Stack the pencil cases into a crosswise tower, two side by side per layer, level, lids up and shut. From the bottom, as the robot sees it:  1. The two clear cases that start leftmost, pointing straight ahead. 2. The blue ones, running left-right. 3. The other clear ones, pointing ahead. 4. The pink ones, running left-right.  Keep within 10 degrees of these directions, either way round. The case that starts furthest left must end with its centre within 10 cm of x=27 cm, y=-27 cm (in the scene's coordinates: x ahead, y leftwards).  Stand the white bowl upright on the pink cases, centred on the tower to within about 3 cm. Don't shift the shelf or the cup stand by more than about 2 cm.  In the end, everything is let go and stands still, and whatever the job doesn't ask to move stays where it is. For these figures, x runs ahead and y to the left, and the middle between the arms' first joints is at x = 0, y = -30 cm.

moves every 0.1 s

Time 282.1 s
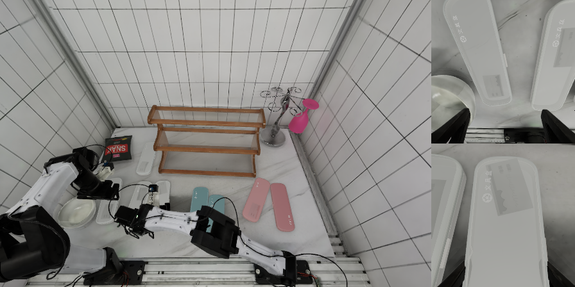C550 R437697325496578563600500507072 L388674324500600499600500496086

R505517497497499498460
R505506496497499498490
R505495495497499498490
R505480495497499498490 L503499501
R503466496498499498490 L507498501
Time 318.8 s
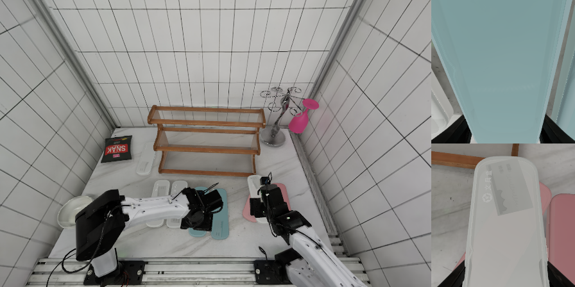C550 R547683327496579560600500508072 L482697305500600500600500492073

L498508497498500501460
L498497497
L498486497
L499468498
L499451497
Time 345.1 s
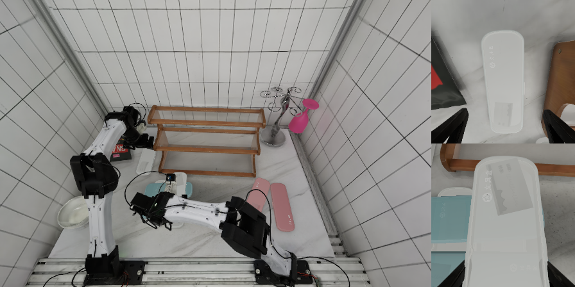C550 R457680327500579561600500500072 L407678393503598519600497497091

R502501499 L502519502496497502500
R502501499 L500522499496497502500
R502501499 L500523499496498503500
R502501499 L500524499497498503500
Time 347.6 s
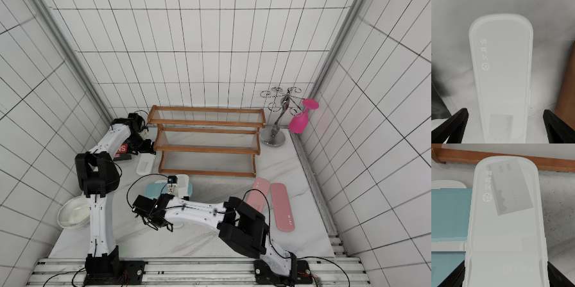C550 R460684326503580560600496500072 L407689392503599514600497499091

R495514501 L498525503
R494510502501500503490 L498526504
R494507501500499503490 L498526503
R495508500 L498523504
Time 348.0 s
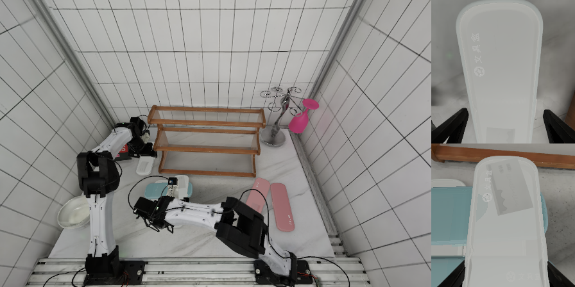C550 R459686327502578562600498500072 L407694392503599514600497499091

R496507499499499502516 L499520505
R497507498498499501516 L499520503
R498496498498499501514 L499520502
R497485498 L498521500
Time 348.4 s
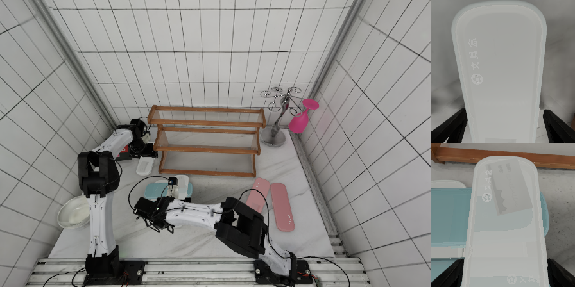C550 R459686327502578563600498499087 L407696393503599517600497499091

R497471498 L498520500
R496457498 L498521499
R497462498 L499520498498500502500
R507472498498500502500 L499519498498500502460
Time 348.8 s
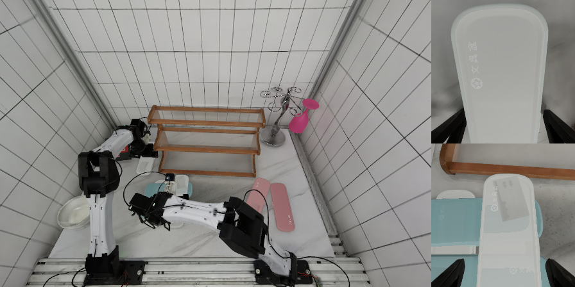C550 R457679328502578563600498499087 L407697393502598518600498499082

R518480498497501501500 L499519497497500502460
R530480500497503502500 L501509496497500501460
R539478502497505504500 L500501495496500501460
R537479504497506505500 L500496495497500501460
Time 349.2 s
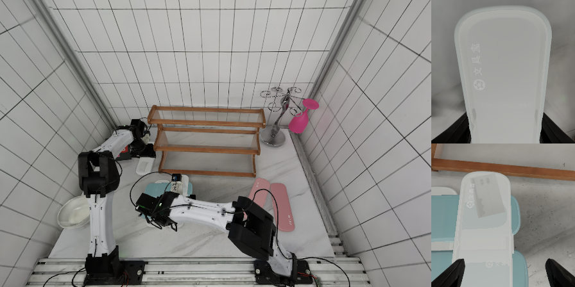C550 R467677327507579561600494497087 L406697393501598518600499499072

R537481506497507507506 L500482497
R537486505496507507506 L500470499
R541489503496507506500 L500458500
R527488503497505507500 L500468499
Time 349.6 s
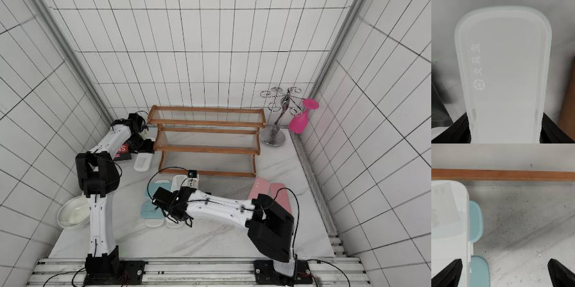C550 R481675329512580559599493490092 L406687395501598519600499499072

R526489504497505508500 L500482490497500501490
R529491504497505508500 L499494482495500501490
R538494504496506507500 L499495480496500501490
R527492503497505508500 L499491485
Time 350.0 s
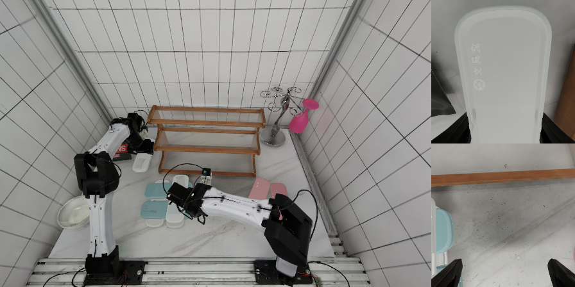C550 R493675330515581557598494482092 L406687390501599514600499499072

R525492503498504508500 L498483482
R527494503498504507500 L497479477503500501490
R537496504497505506500 L497479469503500501490
R527494504497504507500 L496481481505500501490
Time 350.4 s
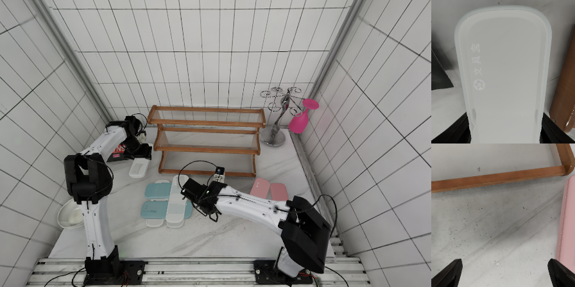C550 R505675331518582555597495476092 L407684380501599511600499499072

R526494503498503507500 L496481482506500501490
R527496503498503507500 L496484477505500501490
R536498503497504506500 L496485466503500501490
R526496504498503506500 L497484476504500501490
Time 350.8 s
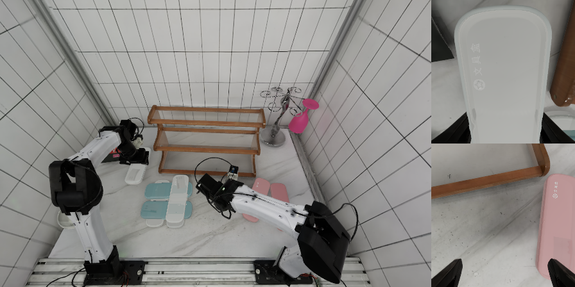C550 R517675332521583552595495469092 L406681370501599511600499500072

R525496504498502506500 L498484477505500501490
R527498503498502506500 L501487474505501501490
R535500503497503506500 L502489464503500501490
R526497503498502506500 L502489474503500501490
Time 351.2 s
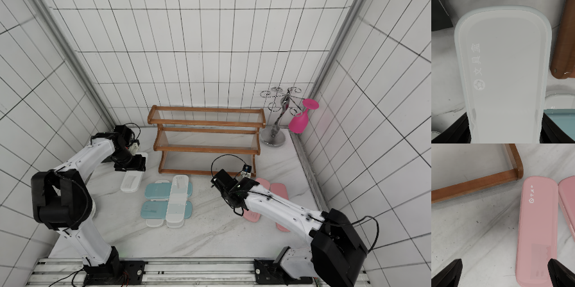C550 R530676333524584548593495462092 L407678359501599512600499500072

R524498503499501506500 L506489477504500501490
R525500504499501506500 L510492474503500501490
R533502504498503506500 L514494464
R524498505499502506500 L512493474
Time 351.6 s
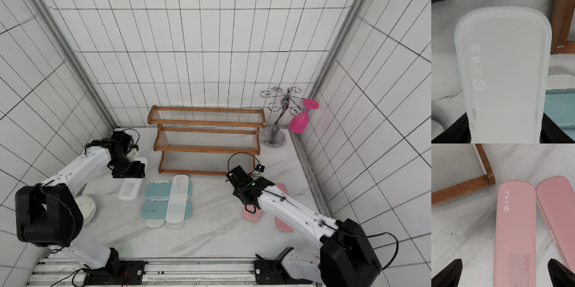C550 R541677333527585544590494456092 L410675349501599514600499498072

R519501505500500506500 L515492475
R518505505500499506500 L519494474
R523509506500500506500 L525496466
R515504506501500506500 L517495476
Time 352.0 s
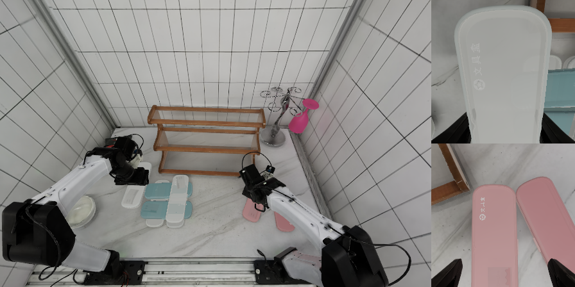C550 R551681333529587540587493452092 L417673341503599515600498496072

R501505507503497506500 L518496479501496501490
R493507507504496506500 L523499479500496502490
R491511506504496506500 L530500475500496502490
R492507506503497506500 L523499481500497502490
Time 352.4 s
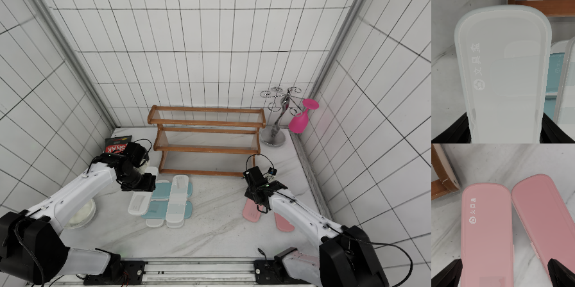C550 R553685333529587540588493452092 L427673334503599516600497495072

R491502508503497506500 L517501486500495502490
R491499508503497506500 L514505490500494502490
R492499506503497505500 L516507490500495503490
R493499505502498505500 L516507492500496502490
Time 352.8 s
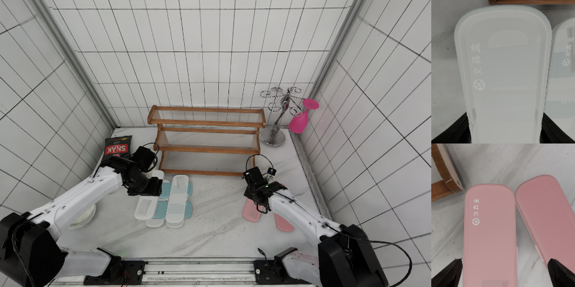C550 R552685334528587542588495453092 L434673330503599515600498496072

R493499504502498505500 L510505495501496502490
R493498504501498505500 L503508498501496502490
R493498504501498505500 L499511500501496503490
R494498504501498505500 L498511502501497503490
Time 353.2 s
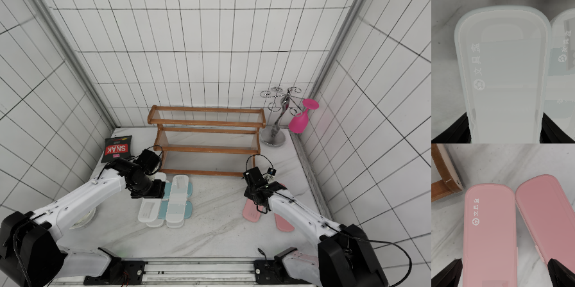C550 R552685334528587542588495453092 L436675329503599514600498499072

R493498504502498505500 L498511503502498502490
R493498504502498505500 L499512503502498502490
R493498504502498505500 L498514502
R494498503501498505500 L499510503
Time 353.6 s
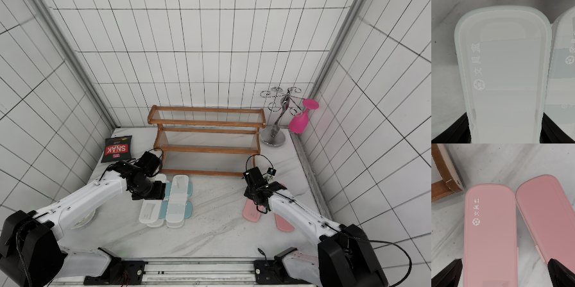C550 R552685334528587542588495453092 L436678329502599514600498499072

R494498503501498505500 L499506504
R494498503501498505500 L499504503
R493498503501498505500 L498504502
R493498503501498505500 L498504502
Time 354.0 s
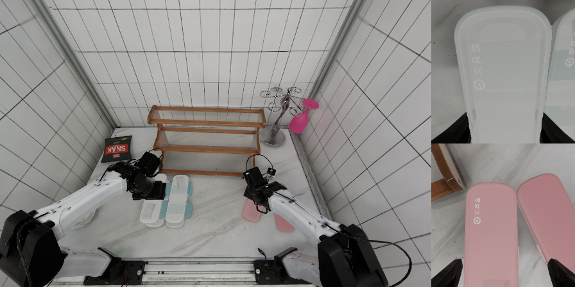C550 R552685334527587542588495453092 L436678329503599515600497500072

R494497503502498504500 L498505502
R495497504502498503500 L498504502
R495497504502498503500 L498504501
R496497504502499503500 L498505501
R496497503502499503500 L498505501
R496497503502499503500 L498504501
R496497503502499503500 L498505501500499503490
R496497503502499503500 L498505501500499503490
R496497503502499503500 L498505501500499503490
R496497503502499503500 L498505501
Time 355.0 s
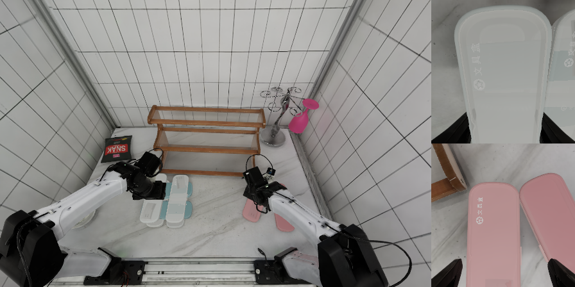C550 R551685335525587542589497454092 L436678329503599516600497500072

R497497502501499503500 L498505501
R498498502 L498504501
R499498501 L498503501
R500498501
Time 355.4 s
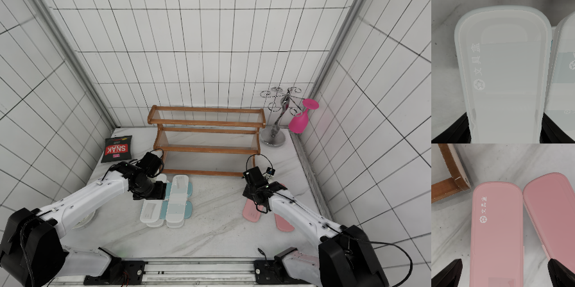C550 R550685335523587543589498455092 L436679330501599516600499500072

R500498501
R500498501
R501498502
R501498502
R501498501
R500498501
R500498501
R498501503 L500505501
R496503504 L500511503
R493511505 L500516503
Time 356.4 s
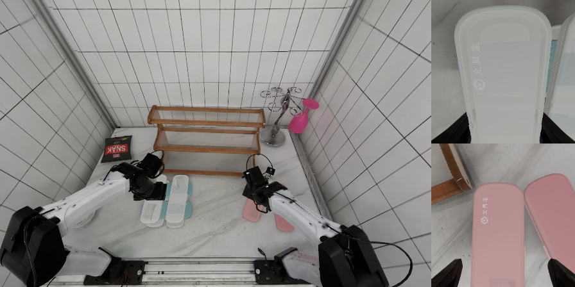C550 R550686335523587543589499455092 L435682330500599515600500501072

R493519505 L500517503
R494524503 L501513503
R496524502 L501509504
R497520503 L501506505
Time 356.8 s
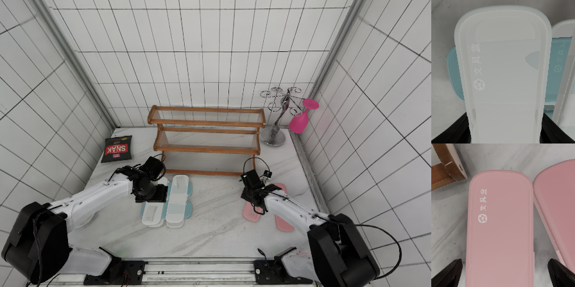C550 R549693335523588541589497455092 L435686330500599515600500501072

R497517504503501500500 L500506503
R497514505503501500500 L499505501500501500514
R498511505 L498504499499501500512
R499508504 L497493498499501500511
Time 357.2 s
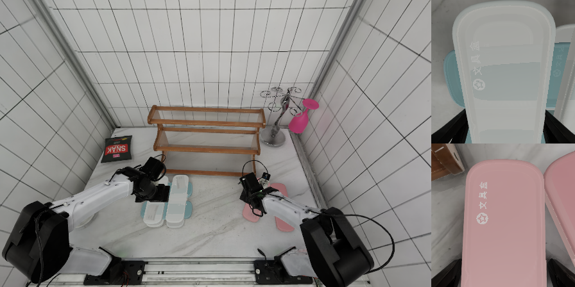C550 R548697336522588543589499455092 L436687331500599517600499501084

R500508502 L498482498
R501508500 L499467499
R501507498 L500453501
R501508497498501500460 L493457498501503500500
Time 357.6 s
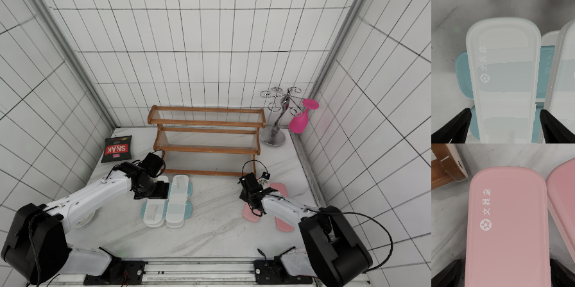C550 R548697337523586545589500455082 L436680332501599517600499500084

R501508496498501500460 L486468492499506501500
R501503495497501500460 L471480483497511503500
R501499495497501500460 L462483480497516504500
R501499495497501500460 L471485484498515503500
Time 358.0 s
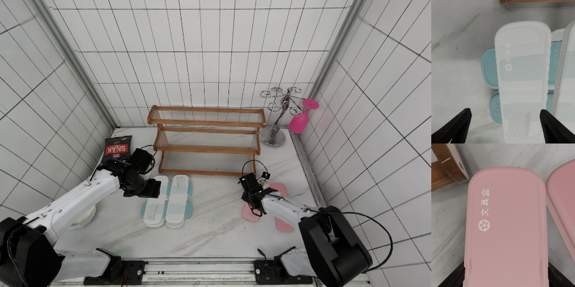C550 R548697337523586546589500455072 L428673330499598517600502495084

R500499496498501500460 L471489480497518503460
R500498496 L469493479496521503460
R500498497 L467494479496520503475
R500499497 L465491478497522503495
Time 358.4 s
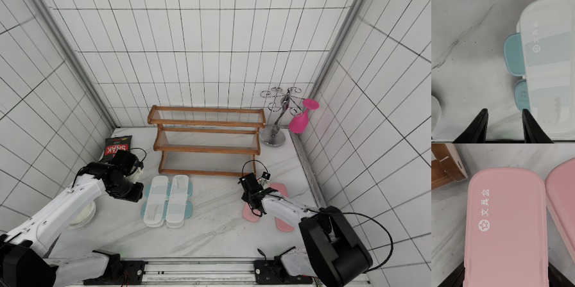C550 R548697337523586545589500454072 L417671326497599516598506481041

R500499497 L466491478497525503500
R500499497 L468493478497523502500
R500499497 L468493478497524502500
R500499497 L468494477497526502500
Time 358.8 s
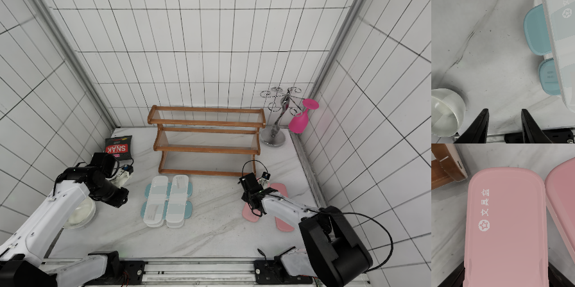C550 R548697337523586545589500454072 L404670321494599515594510466040

R500499497 L472494479497525502500
R500499498 L472495479497526502500
R500499498 L471495480497527501500
L473495481498525501500
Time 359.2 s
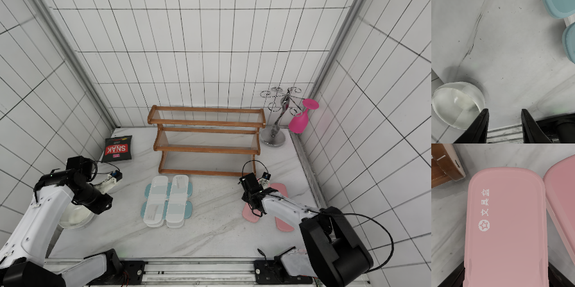C550 R549697337523586544589500454072 L391669315492599512586513451040

L473495481498526501500
L473494482499528501500
L475494484499525500500
L474493486500526501500
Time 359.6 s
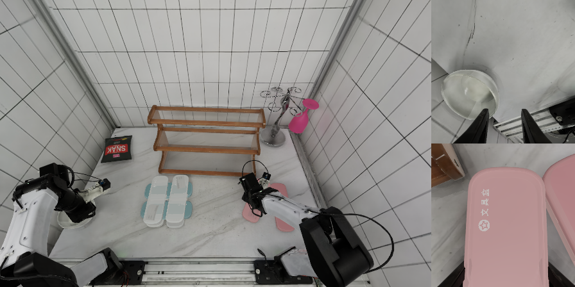C550 R549697336523587544589500454072 L380669309491599510576514436039

L472493488500527501500
L473493490501525501500
L476496493501524501500
L481498497502522500500
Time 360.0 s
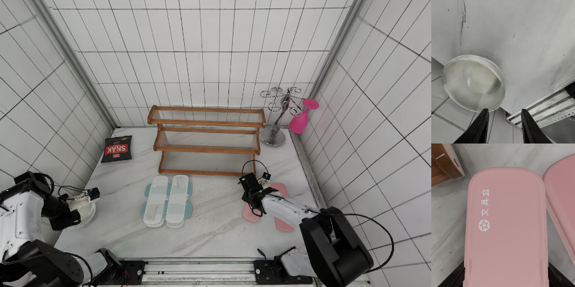C550 R549697336524587544589499454072 L370669303491599508563512423039

L482499499503519500500
L484498501504516501500
L489496504505513501500
L495498506505510500500
